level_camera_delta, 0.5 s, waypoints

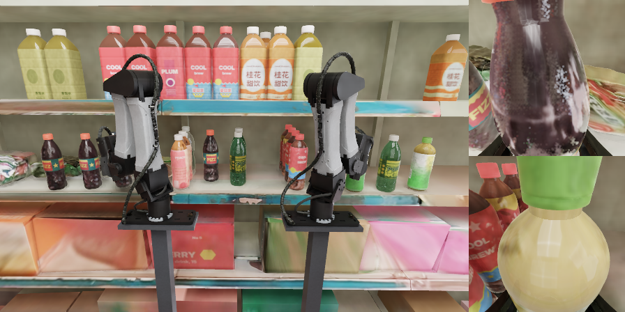R 351 280 916, -13 18 97, 99 2 13, 62. L -429 291 910, -33 20 92, 94 -1 34, 62. Camera 391, 0 28 96, 100 0 0

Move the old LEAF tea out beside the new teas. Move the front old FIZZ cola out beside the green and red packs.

R493508498500497501523 L503496504503504503525
